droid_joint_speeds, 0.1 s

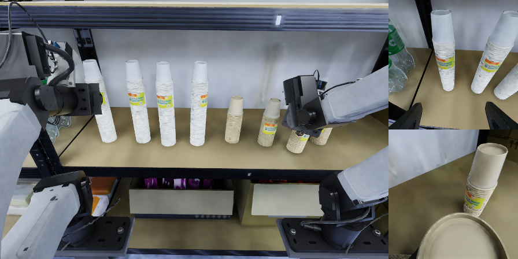R joints 11 68 22 10 42 28, 310 -321 108, 72 -53 -45, -61 -79 -4, 51. L joints 18 18 32 -37 13 5, 213 300 221, 92 7 -39, 8 -100 0, 78. Camera -252 26 430, 84 0 -53, 1 -100 1

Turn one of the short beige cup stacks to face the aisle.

[-0.01, 0.01, -0.01, 0.02, -0.01, -0.01, 0.49, 0.00, 0.00, 0.00, 0.00, 0.00, 0.00, 0.15]
